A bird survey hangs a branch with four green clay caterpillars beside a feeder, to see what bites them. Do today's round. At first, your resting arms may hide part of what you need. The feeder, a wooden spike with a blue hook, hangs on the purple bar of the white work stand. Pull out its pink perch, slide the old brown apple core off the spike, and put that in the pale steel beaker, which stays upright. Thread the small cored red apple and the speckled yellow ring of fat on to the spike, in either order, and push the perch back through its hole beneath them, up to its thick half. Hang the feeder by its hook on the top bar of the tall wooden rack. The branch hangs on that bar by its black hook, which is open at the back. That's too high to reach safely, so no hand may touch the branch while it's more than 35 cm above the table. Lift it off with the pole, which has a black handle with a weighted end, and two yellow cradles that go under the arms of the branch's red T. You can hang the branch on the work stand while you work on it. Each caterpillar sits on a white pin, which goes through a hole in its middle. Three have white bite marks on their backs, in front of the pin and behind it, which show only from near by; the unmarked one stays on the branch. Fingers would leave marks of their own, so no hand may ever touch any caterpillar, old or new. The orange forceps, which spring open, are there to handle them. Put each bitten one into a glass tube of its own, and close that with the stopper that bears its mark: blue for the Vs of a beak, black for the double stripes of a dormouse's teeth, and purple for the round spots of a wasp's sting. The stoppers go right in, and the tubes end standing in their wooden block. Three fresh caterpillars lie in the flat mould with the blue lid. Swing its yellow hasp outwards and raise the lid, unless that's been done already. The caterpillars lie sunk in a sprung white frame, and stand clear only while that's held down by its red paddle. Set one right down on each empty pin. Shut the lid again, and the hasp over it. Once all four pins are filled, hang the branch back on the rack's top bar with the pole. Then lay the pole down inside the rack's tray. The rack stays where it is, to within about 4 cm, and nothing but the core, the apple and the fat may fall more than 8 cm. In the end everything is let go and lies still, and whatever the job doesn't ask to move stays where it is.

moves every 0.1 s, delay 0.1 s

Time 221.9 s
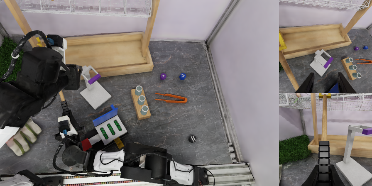C563 R451677316468498595595501532020 L464630339522560577597480487037

L513447532530516492500
L512444531531517492500
L510444531531517492500
L509447531531518492500
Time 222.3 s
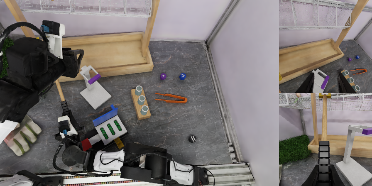C563 R451677316468498595595501532020 L465618350537535586593480468037

L507452532530518493500
L506453532530518494500
R507498492 L502452531530518494500
R514495484 L499449529531519493500
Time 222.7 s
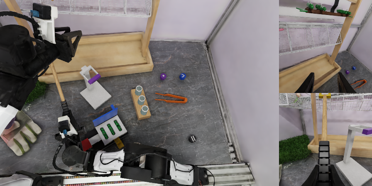C563 R451677316468498595595500532020 L464610361550514585586483452037

R523492475499501500490 L495447524530517494500
R527488469499502501490 L493445518529516494500
R527488466 L494446511527515495500
R531486470498502502490 L495452506523512496500
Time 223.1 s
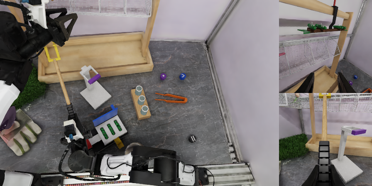C563 R458674310468499595595498532020 L461603371560498580580488441037

R534486475498503501490 L496462503519510497500
R537484479497504501490 L496469502516508498500
R536481483497504500490 L497475500513506498500
R535482487497504499490 L497480498510504499500
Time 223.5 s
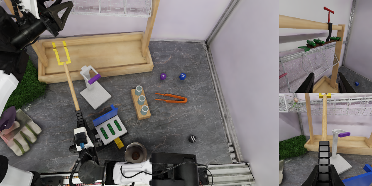C563 R471665302469500595595502531020 L459596374566484573574496432037

R534482491497503497490 L498483496507503499500
R532483497497503496490 L498485497506501499500
R530483500497502494490 L497486498505501499500
R528484503497502494490 L496487499505500499500
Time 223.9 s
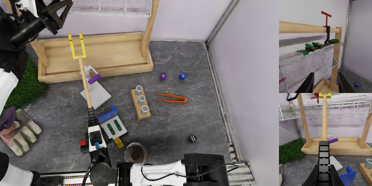C563 R482653302472501596596506528020 L460594374568482571572497431037

R519496503498502493490 L497489499504500500500
R517496506498502492490 L498494500
R517495510498502491490
R521486514498502492490 L500502501
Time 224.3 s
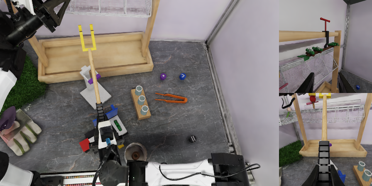C563 R489646303473504596596504527020 L459591373568479570572500430037

R515488510498501495490 L499503501
R512484511498500496490 L499502501
R509482514498500496490
R512475518498500496490
